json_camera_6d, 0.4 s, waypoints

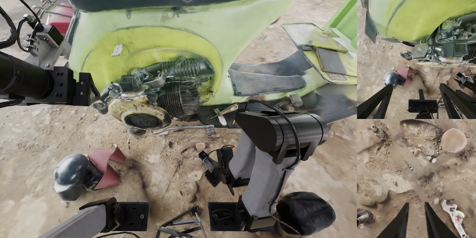R 157 269 649, -21 32 93, 76 -54 35, 32. L -251 -59 315, -2 3 100, 100 1 2, 92. Camera 747, 1 -51 -86
{"right": {"position": [0.157, 0.269, 0.649], "rotation": [-0.615, -0.778, 0.130, 0.761, -0.542, 0.355], "gripper": 0.032}, "left": {"position": [-0.251, -0.059, 0.315], "rotation": [0.010, -0.999, 0.034, 1.000, 0.010, 0.021], "gripper": 0.092}}

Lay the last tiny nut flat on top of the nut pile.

{"right": {"position": [0.200, 0.280, 0.653], "rotation": [-0.616, -0.782, 0.099, 0.759, -0.554, 0.342], "gripper": 0.033}, "left": {"position": [-0.251, -0.059, 0.315], "rotation": [0.010, -0.999, 0.034, 1.000, 0.011, 0.021], "gripper": 0.092}}
